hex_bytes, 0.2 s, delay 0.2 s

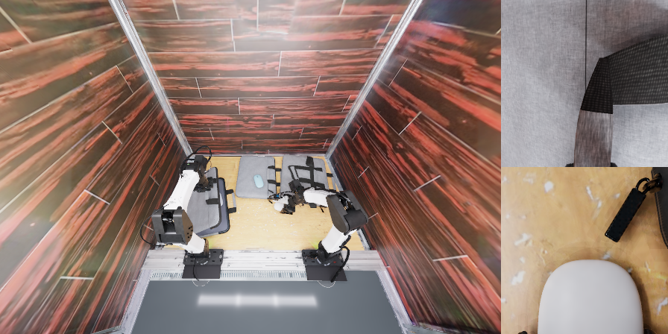R 194 889 391, -45 89 7, 19 2 98, 71. L -261 724 426, -4 99 16, 98 1 21, 17. Camera 907, -1 78 63, 100 1 0

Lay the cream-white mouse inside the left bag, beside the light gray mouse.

80180F8007F57E77FF869800800800800800800FFF
